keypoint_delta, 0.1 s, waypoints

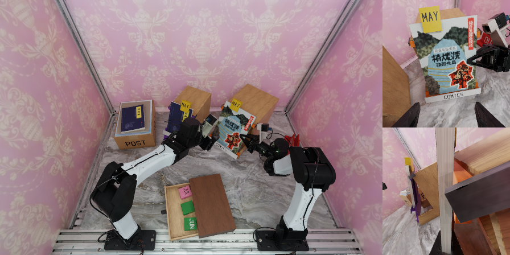R 258 744 558, -74 1 67, 61 42 67, 7. L 94 663 512, 68 42 60, 64 7 -77, 69. Camera 885, 0 77 63, 100 0 0

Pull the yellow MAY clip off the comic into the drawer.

R499504500504503502496498494 L521488522509464518494466516
